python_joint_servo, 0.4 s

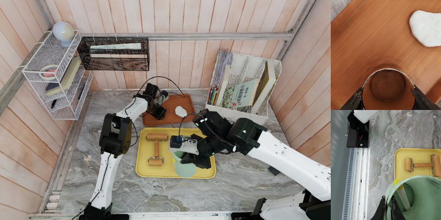R joints 52 80 85 -64 -23 -30, 152 -4 268, -2 61 -79, 100 -1 -3, 8. L joints -19 141 117 -38 10 18, 545 88 35, 38 -32 -87, -64 -77 0, 67. Camera -120 62 880, 63 -1 -78, -1 -100 0
right.servo_j([0.906, 1.395, 1.478, -1.112, -0.396, -0.529])
right.gripper.move(0.008)
left.servo_j([-0.329, 2.457, 2.043, -0.661, 0.178, 0.319])
left.gripper.move(0.067)

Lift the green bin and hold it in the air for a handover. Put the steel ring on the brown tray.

right.servo_j([0.909, 1.394, 1.504, -1.086, -0.401, -0.537])
right.gripper.move(0.000)
left.servo_j([-0.329, 2.457, 2.043, -0.661, 0.179, 0.320])
left.gripper.move(0.026)
